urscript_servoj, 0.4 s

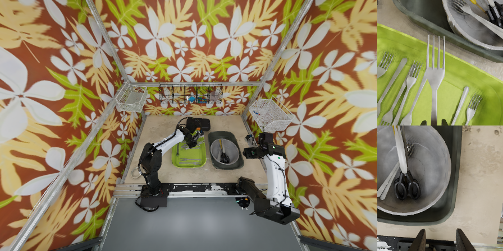R joints -17 55 64 -79 -8 -20, 185 -335 204, 36 3 -93, 8 -100 0, 34. L joints -39 103 86 -54 12 23, 295 19 132, 10 -36 -93, -90 -43 7, 18. Camera -119 64 893, 63 0 -78, -1 -100 0
servoj([-0.3004, 0.9670, 1.1168, -1.3744, -0.1474, -0.3574]) # right
rq_move(161) # right
servoj([-0.6811, 1.8033, 1.5036, -0.9461, 0.2163, 0.3930]) # left
rq_move(207) # left

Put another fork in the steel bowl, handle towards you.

servoj([-0.9388, 2.0946, 1.9178, -1.0077, 0.0610, -0.5801]) # left
rq_move(255) # left
